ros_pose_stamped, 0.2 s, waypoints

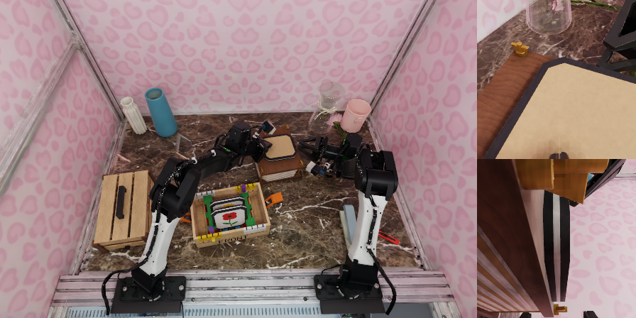R 495 -219 86, 34 94 0, 1 0 100, 34. L 482 -86 105, 46 -75 -47, -86 -51 -2, 3. Camera -136 20 940, 55 1 -83, -1 -100 -2
right_pose: {position: {x: 0.4945, y: -0.2186, z: 0.0856}, orientation: {x: 0.124, y: 0.697, z: 0.697, w: 0.118}}
right_gripper: {position: 0.0336}
left_pose: {position: {x: 0.4825, y: -0.0863, z: 0.1047}, orientation: {x: 0.742, y: -0.427, z: 0.453, w: 0.248}}
left_gripper: {position: 0.0027}

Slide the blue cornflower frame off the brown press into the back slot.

left_pose: {position: {x: 0.4787, y: -0.0801, z: 0.1118}, orientation: {x: 0.750, y: -0.428, z: 0.439, w: 0.247}}
left_gripper: {position: 0.0025}
